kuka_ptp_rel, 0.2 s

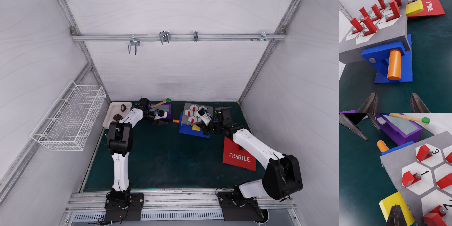R joints 17 82 61 -20 -25 -22, 366 -119 205, 54 60 -59, 75 -67 0, 0. L joints -10 125 98 -37 64 85, 448 74 156, 4 -92 -39, -92 12 -37, 37. Camera -133 64 887, 66 -1 -75, -2 -100 0

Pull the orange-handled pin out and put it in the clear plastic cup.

L: PTP_REL {A1 -0.62, A2 0.54, A3 0.38, A4 0.44, A5 -0.18, A6 -0.86}
L: GRIP(37.7)
